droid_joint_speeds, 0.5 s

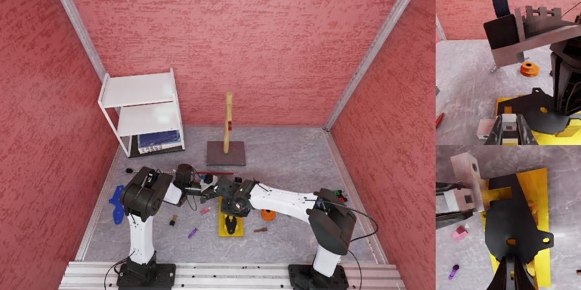R joints 56 105 72 -44 5 64, 225 1 62, 20 13 -97, -13 -98 -16, 8. L joints -19 116 40 47 69 28, 301 36 75, 0 -98 -18, -100 1 -1, 16. Camera -116 57 901, 63 0 -77, 1 -100 1

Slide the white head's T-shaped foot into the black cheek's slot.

[0.00, 0.00, 0.00, 0.00, 0.00, 0.00, 0.91, -0.04, 0.01, 0.02, 0.04, -0.03, -0.04, 1.00]
